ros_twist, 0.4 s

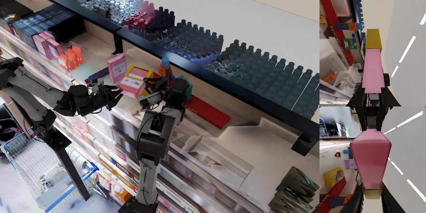R 369 15 277, -4 100 0, 1 0 100, 36. L 278 64 277, 97 -23 0, 0 0 100, 21. Camera -190 -532 1023, 50 42 -75, 64 -77 0

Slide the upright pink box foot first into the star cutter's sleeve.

right_twist: {linear: {x: 0.001, y: -0.001, z: 0.000}, angular: {x: 0.00, y: 0.00, z: 0.00}}
right_gripper: {position: 0.000}
left_twist: {linear: {x: 0.009, y: 0.005, z: 0.000}, angular: {x: -0.01, y: 0.00, z: 0.03}}
left_gripper: {position: 0.000}
